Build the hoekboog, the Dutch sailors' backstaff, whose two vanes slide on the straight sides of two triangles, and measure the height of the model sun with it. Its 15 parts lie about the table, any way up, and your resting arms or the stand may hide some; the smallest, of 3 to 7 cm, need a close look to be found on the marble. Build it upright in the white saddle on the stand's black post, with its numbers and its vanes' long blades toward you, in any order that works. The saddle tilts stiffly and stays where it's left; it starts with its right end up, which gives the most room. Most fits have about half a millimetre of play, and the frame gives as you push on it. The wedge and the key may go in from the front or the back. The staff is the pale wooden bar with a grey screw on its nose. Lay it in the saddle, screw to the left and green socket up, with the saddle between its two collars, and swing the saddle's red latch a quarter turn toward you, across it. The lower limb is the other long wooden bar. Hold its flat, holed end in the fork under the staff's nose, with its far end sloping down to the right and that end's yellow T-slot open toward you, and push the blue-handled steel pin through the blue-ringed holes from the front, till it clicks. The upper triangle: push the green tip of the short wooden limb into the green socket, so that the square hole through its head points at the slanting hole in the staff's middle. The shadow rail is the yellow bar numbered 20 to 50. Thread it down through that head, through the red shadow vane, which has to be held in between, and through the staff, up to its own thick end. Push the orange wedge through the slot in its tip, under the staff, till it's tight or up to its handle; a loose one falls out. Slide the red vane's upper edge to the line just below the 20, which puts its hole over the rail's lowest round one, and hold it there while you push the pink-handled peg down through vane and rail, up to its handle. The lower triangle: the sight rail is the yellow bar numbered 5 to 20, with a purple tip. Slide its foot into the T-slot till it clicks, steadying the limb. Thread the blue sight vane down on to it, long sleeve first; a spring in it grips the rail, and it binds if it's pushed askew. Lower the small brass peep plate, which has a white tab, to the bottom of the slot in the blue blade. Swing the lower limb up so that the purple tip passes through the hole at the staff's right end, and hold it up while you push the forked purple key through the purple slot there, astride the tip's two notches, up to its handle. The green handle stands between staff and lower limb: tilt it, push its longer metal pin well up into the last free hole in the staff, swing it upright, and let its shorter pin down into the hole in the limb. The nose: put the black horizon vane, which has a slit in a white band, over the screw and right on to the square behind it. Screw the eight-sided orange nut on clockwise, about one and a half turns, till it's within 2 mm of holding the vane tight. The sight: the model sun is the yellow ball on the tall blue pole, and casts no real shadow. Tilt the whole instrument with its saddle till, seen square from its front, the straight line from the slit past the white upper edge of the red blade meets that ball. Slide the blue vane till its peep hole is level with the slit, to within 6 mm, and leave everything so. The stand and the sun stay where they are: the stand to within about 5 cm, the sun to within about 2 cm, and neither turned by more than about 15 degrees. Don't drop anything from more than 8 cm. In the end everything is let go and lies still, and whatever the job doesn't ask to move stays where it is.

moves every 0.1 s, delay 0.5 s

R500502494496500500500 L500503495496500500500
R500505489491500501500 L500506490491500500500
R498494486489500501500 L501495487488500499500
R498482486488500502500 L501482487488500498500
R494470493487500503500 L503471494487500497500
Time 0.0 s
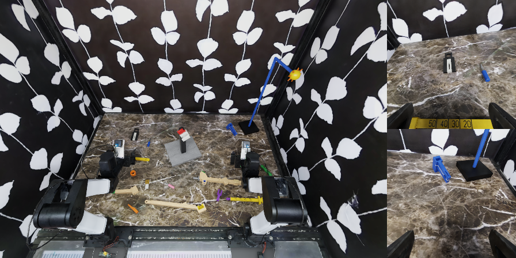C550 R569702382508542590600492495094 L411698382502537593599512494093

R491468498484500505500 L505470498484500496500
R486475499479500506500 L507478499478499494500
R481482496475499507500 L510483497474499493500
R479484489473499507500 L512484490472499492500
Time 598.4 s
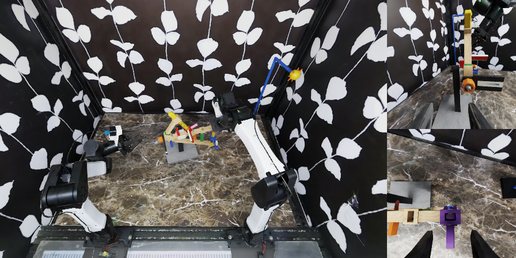C550 R530654391487581557597498526048 L439659376590490542542507410044

R498509507
R499511506500499500500
R499510505
R499511505
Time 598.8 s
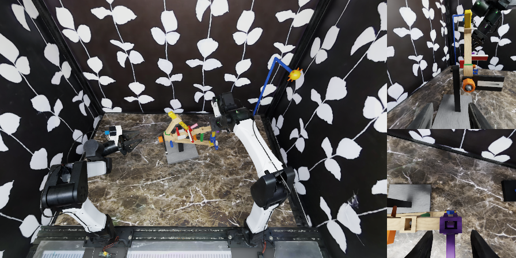C550 R529657394486580558597498525048 L439659376590490542542507410044

R500511504499499500500
R500509503
R500508502
R501507502
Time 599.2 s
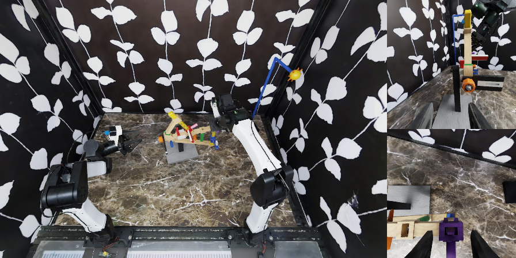C550 R529658395486580559597498525048 L439659376590490542542507410044

R501506502
R501506502
R501506502
R501504502
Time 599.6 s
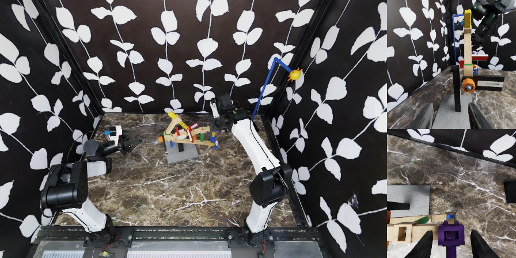C550 R528660396487580558597498525048 L439659376590490542542507410044

R500502501
hold
hold
hold
hold
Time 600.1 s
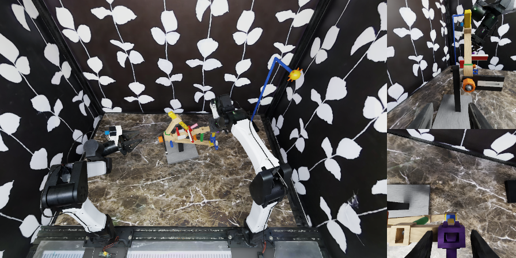C550 R528661396487581557597498526048 L439659376590490542542507410044

R500499499500500500477
R500499499500500500477
R500499500500500500488
R500499499500500500494
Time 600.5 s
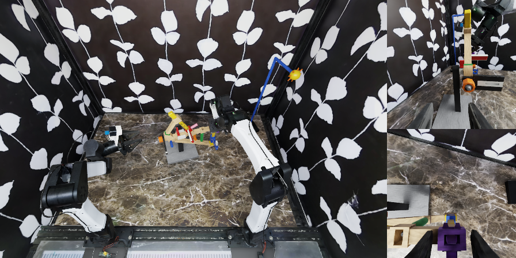C550 R528662396486581558597498526048 L439659376590490542542507410044

R500499499500500501494
R500499499500500501494
R500499499500500500504
hold
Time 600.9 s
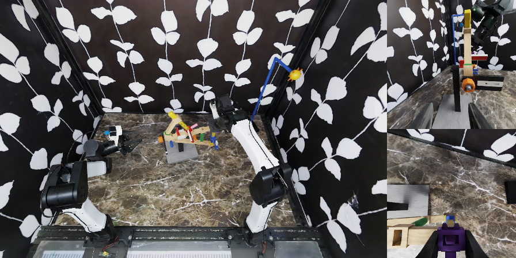C550 R529662396487580558596497526032 L439659376590490541542507410044

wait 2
R498487502504500500500
R497475505508500499500
R496468506510500498500
R496460508512500498500
R495459507512501497500
R495461507511501498500
R495462507511501498500
R495462507512500498500
R494461507512500497500
R493459507513500496500
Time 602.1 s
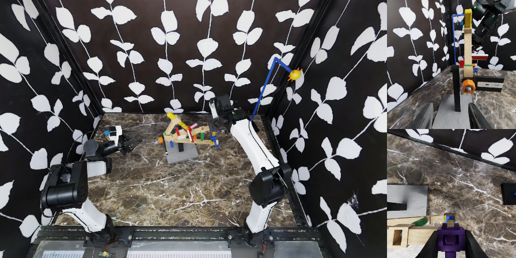C550 R528660396489580559596493527032 L439659376590490541542507410044

R492459506513500496500
R492459506513500496500
R491460506513500496500
R491460505513500496500
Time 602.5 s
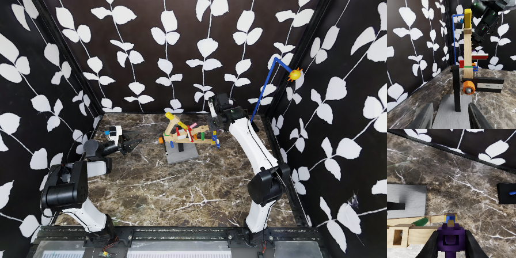C550 R528658396493580559596490526032 L439659376590490541542507410044

R491460505512500496500
R490461505512500496500
R491463505512500498500
R492467505512499500500
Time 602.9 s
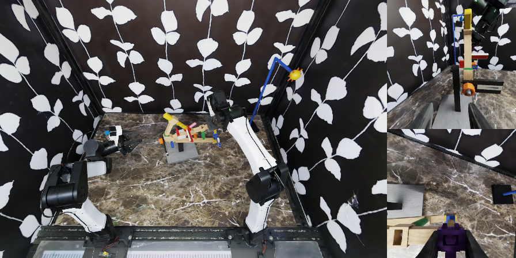C550 R527655396497580560595484526032 L439659376590490541542507410044

R492469506511499502500
R492469506511499502500
R494477504509499502500
R497485503506499501500
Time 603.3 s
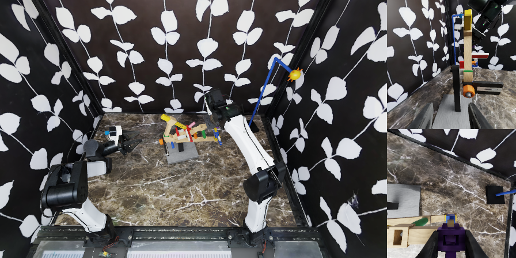C550 R527652396503579562594477525032 L439659376590490541542507410044

R499492502503500501500
R500498501501500501500
R500498501
R501502501500500503500
R503506501500500504500
R503507500499500504500
R502508499499500504500
R503508498498500503500
R503508498
R503509497497500501500
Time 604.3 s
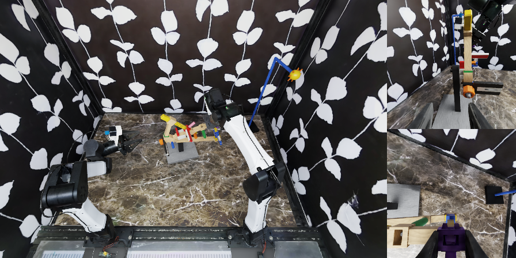C550 R527653396502579561594477526032 L439659376591490541542507410044

R503511496497500501500
R504510496497501501500
R504509496497501500500
R504508496497501500500
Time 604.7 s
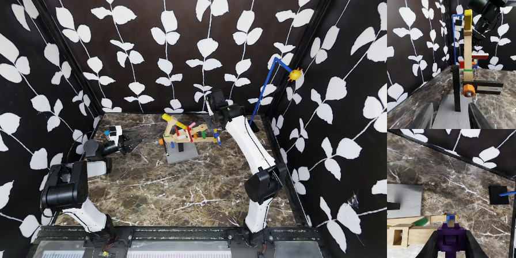C550 R527654396499579561595481526032 L439659376591490541542507410044

R504508496497501499500
R503508496497501499500
R504508496497501499500
R503508496497501499500
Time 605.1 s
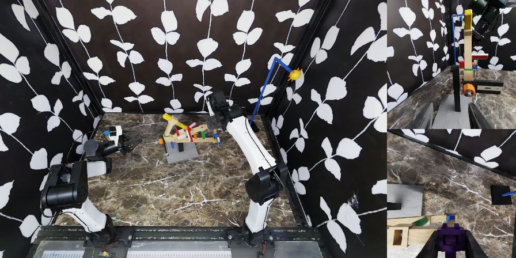C550 R527655396497580561595483526032 L439659376591490541542507410044

R503507496497500499500
R503507497497500499500
R503507497497500499500
R502507497497500499500
R502507496497500499500
R501506496497500499500
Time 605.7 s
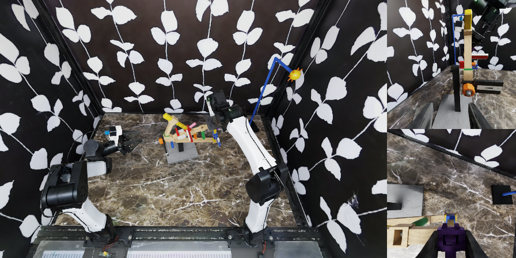C550 R527656396497580561595484526032 L439659376591490541542507410044

R501503497498500499500
R501500497499500500500
R501500499500500499514
hold
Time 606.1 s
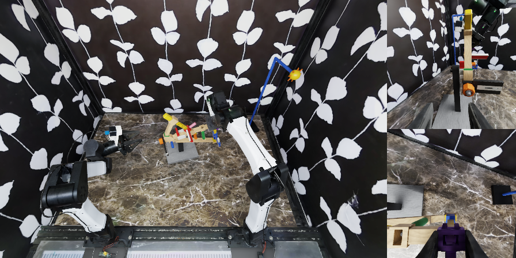C550 R527656396497579561595484526032 L439659376591490541542507410044

R501499500500500499513
hold
hold
hold
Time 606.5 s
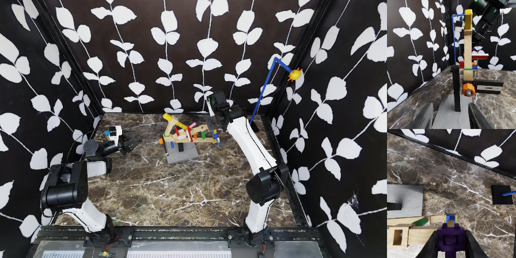C550 R527656396497579561595484526034 L439659376591490541542507410044

hold
hold
hold
hold
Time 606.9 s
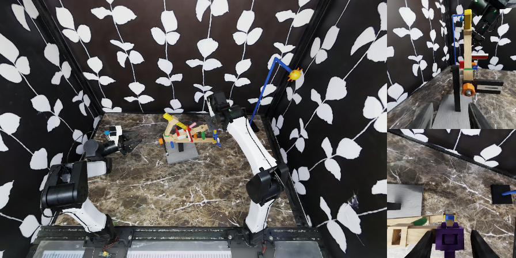C550 R528656396498579561595484525048 L439659376591490541542507410044

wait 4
R499499502
R499499502
R499499502
R500498499
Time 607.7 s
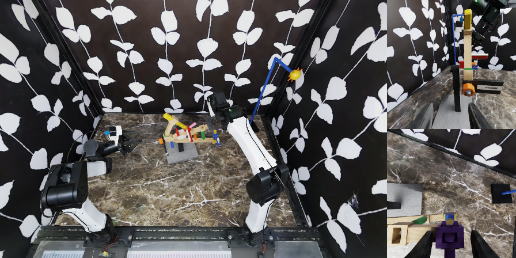C550 R528656396498580560595484526048 L439659376591490541542507410044

R500498496500500500500
R499492490499499501500
R498486484498498502500
R494480479496497507495
R490473479497495513495
R487471485496494521500
R488472489495493527500
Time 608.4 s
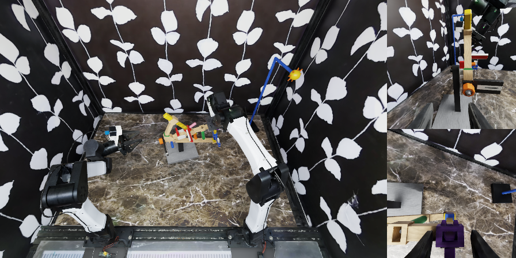C550 R528656395498580560595483526048 L439659376591490541542507410044

R492472495495494532500
R493474499494494535500
R497478505495495537500
R501480512496496538500
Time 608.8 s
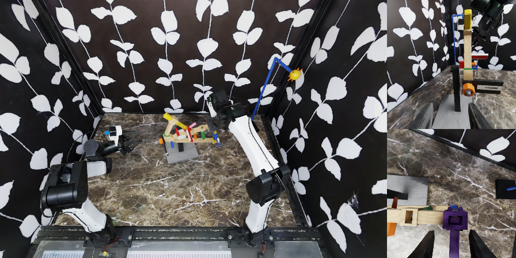C550 R527653390492584554595490531044 L439659376591490541542507410044

R513486518496497539500
R521490524498498539500
R529495526499499541500
R532497525501499541500
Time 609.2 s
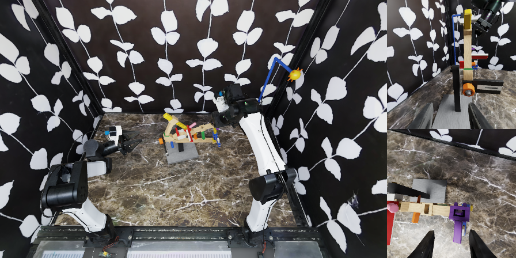C550 R528647389467581548592518534044 L439659376591490541542507410044

R523507523502498540500
R514515521502496539500
R498530513500493536500
R487538507499491534500
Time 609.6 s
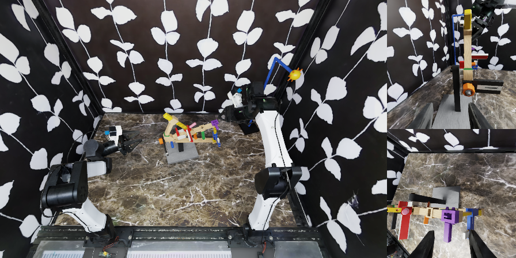C550 R538646394442568545582551528044 L439659376591490541542507410044

R482541495497490531500
R483539487497489528500
R486532482497490524500
R487528478497491521500
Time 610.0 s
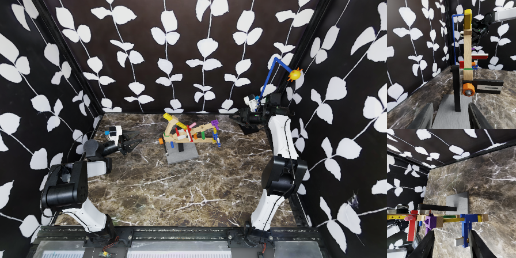C550 R549655400424546545559579519044 L439659376591490541542507410044

R491521480497494516500
R493515484498496511500
R496504492501497507500
R498498496503498505500
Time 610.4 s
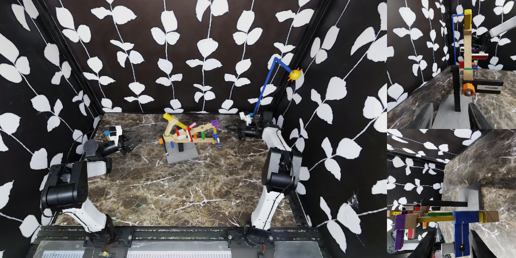C550 R545674397410527535532594510044 L439659376591490541542507410044

R498496498503498504500
R498496498503498504500
R498496497502498504500
R498497497502498504500
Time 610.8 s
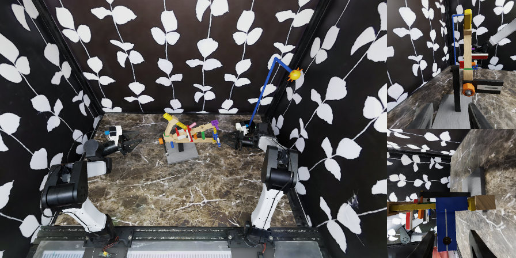C550 R542684391406518530519598503044 L439659376591490541542507410044

R499498498501498503500
R499499499
R500499499
R500498500
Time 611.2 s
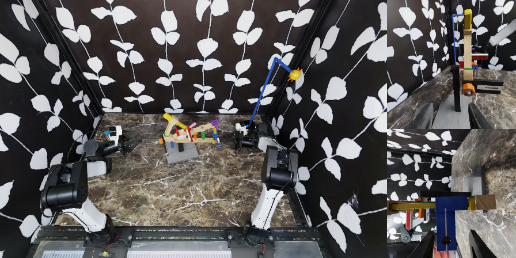C550 R542684391406516529518598504044 L439659376591490541542507410044

R500497501
R500498501
R501498501
hold
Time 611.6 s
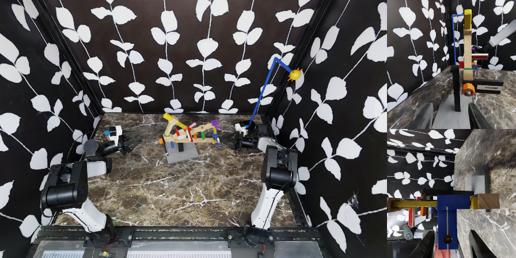C550 R541684390405513528515599505044 L439659376591490541542507410044

hold
hold
hold
hold
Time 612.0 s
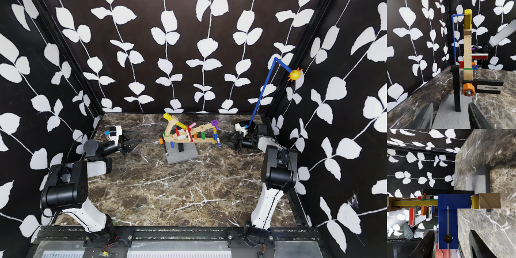C550 R541683390405513528515599505044 L439659376591490541542507410044

R498498505501501500500
R496496509
R490496510
R483497507
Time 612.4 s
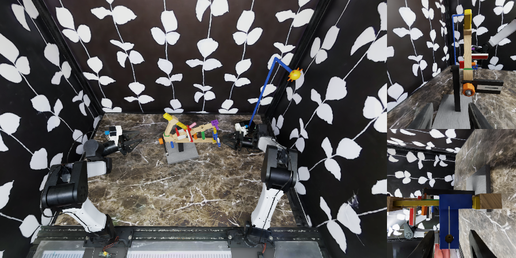C550 R541683390405513528515599506044 L439659376591490541542507410044

R483498504
R486497504
R490496504502502498500
R490497503502503498500
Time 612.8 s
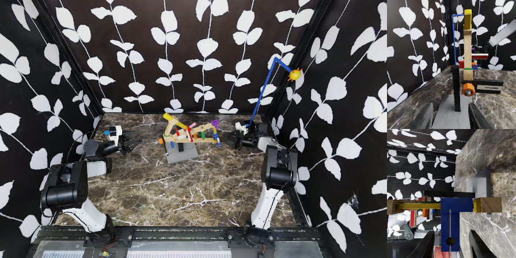C550 R541682392405512528515599506044 L439659376591490541542507410044

R490497502502502498500
R490498501502502498500
R492497500502502498500
R493499499502502498500
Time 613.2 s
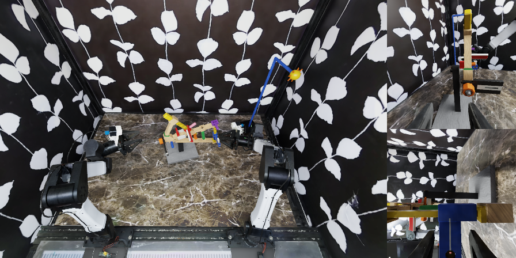C550 R536683393404511526512599504044 L439659376591490541542507410044

R495498500502502497500
R497496501502502497500
R498496501502502497500
R498496501503502497500
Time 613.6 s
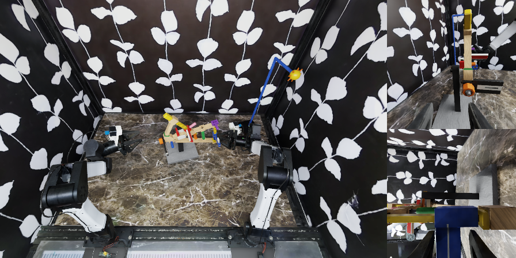C550 R534684393404511525512599504044 L439659376591490541542507410044

R498495502503502497500
R498494501503502498500
R499495501503502498500
R500496500
